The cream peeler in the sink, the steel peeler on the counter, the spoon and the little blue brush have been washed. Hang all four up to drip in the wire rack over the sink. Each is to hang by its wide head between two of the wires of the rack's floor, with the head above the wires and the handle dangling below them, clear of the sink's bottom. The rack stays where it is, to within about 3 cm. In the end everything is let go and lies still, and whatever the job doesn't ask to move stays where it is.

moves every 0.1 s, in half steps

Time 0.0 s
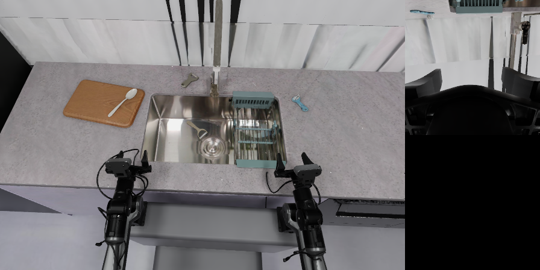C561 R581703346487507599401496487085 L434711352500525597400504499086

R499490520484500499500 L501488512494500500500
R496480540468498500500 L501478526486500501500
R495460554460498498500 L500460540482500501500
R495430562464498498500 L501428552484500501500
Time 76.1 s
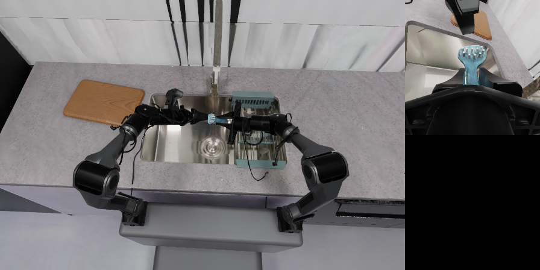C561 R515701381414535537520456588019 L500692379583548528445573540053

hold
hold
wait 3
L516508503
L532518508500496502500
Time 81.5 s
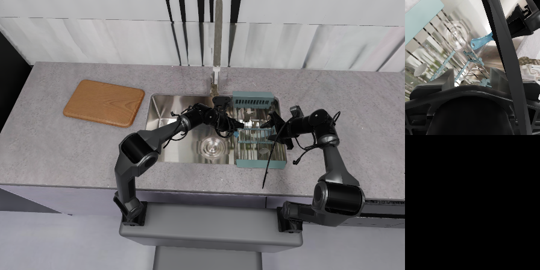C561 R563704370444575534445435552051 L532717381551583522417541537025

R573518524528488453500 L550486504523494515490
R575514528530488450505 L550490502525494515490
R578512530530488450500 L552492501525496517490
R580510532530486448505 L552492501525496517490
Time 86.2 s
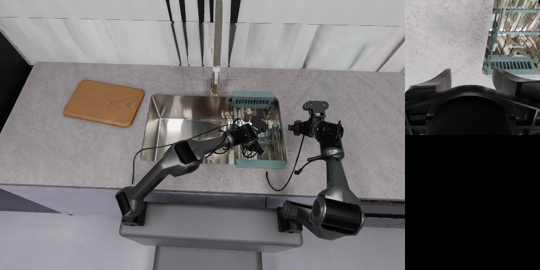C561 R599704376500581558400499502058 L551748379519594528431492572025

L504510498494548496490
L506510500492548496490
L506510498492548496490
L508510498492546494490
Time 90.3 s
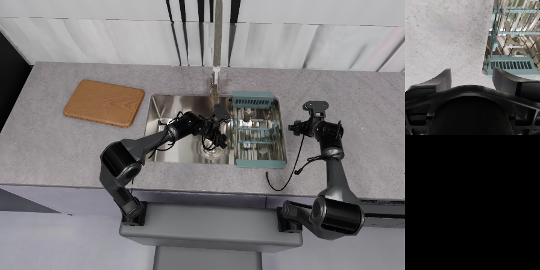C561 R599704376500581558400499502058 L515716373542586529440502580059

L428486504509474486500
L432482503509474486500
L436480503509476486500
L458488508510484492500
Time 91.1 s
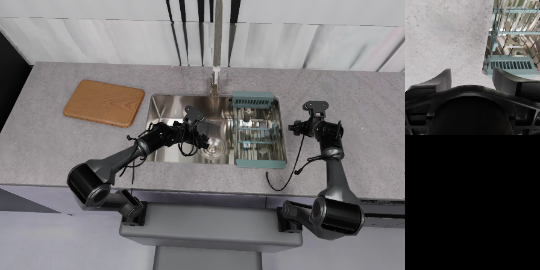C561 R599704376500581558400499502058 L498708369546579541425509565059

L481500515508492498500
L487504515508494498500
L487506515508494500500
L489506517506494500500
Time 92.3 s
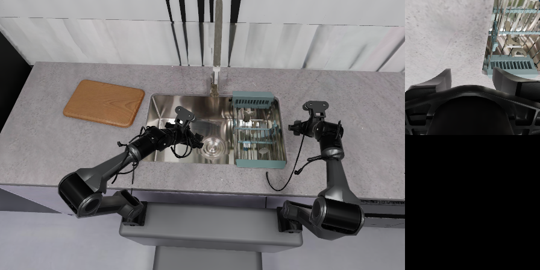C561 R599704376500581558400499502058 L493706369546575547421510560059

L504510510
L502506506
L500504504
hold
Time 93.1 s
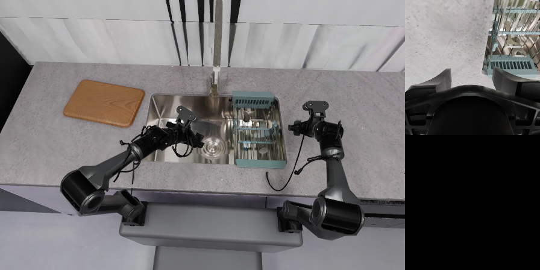C561 R599704376500581558400499502058 L493707370545576548421509561060

hold
hold
hold
hold
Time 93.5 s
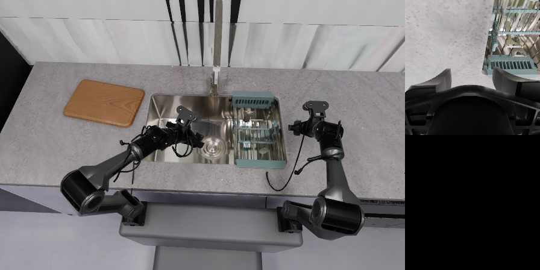C561 R599704376500581558400499502058 L493707370545576548421508561060

hold
hold
hold
hold
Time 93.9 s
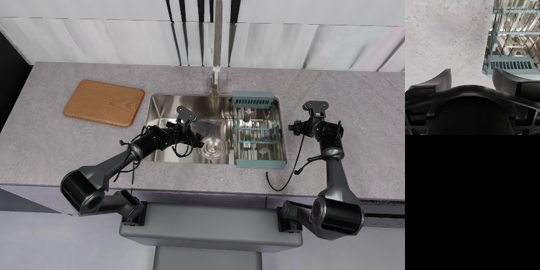C561 R599704376500581558400499502058 L493707370545576548421508561060

hold
hold
hold
hold
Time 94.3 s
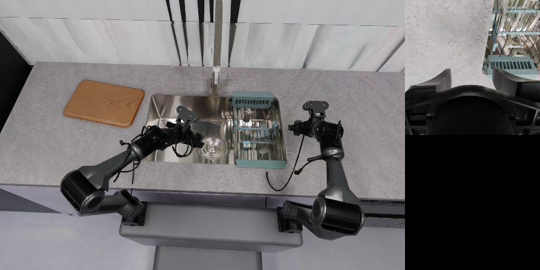C561 R599704376500581558400499502058 L493707370545576548421508561060

done
